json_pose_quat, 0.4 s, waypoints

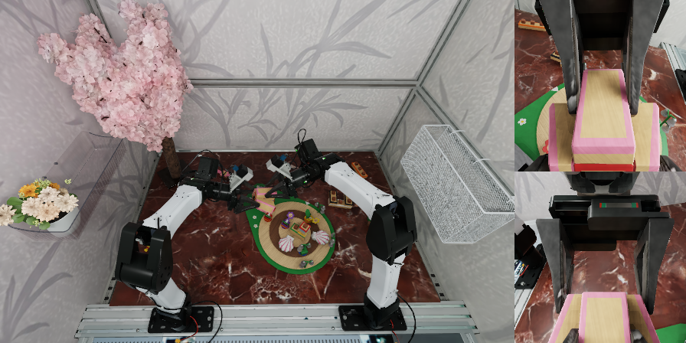R 332 27 230, -21 90 -38, 96 12 -24, 32. L 323 70 210, 3 -94 -33, -97 -11 23, 67. Camera -128 68 882, 64 -1 -77, -1 -100 0
{"right": {"position": [0.332, 0.027, 0.230], "rotation": [0.477, -0.596, -0.578, -0.288], "gripper": 0.032}, "left": {"position": [0.323, 0.070, 0.210], "rotation": [0.450, 0.651, -0.492, 0.361], "gripper": 0.067}}

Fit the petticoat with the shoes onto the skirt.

{"right": {"position": [0.341, -0.009, 0.245], "rotation": [0.471, -0.598, -0.576, -0.299], "gripper": 0.048}, "left": {"position": [0.322, 0.071, 0.204], "rotation": [0.442, 0.664, -0.486, 0.357], "gripper": 0.029}}
